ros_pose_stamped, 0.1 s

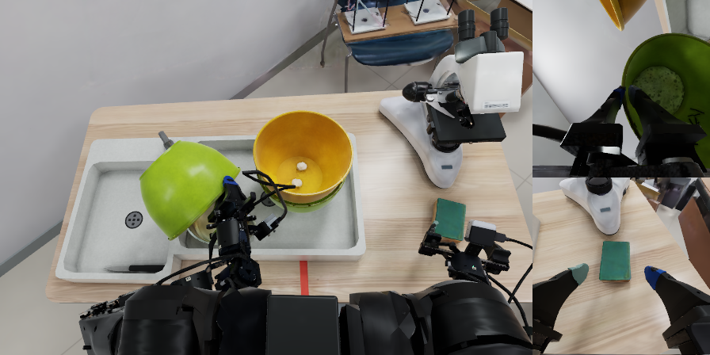R 232 -342 71, 82 -22 -53, -27 -96 0, 91. L 281 153 256, 97 21 -10, -21 60 -77, 6. Camera -4 10 864, 43 9 -90, 2 -100 -9
right_pose: {position: {x: 0.2321, y: -0.3417, z: 0.0705}, orientation: {x: 0.867, y: -0.118, z: 0.479, w: 0.064}}
right_gripper: {position: 0.0908}
left_pose: {position: {x: 0.2812, y: 0.1527, z: 0.2560}, orientation: {x: -0.387, y: 0.634, z: -0.221, w: 0.632}}
left_gripper: {position: 0.0057}

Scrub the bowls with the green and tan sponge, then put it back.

right_pose: {position: {x: 0.2323, y: -0.3416, z: 0.0706}, orientation: {x: 0.867, y: -0.118, z: 0.479, w: 0.064}}
right_gripper: {position: 0.0896}
left_pose: {position: {x: 0.3040, y: 0.1762, z: 0.2797}, orientation: {x: -0.434, y: 0.621, z: -0.276, w: 0.591}}
left_gripper: {position: 0.0000}
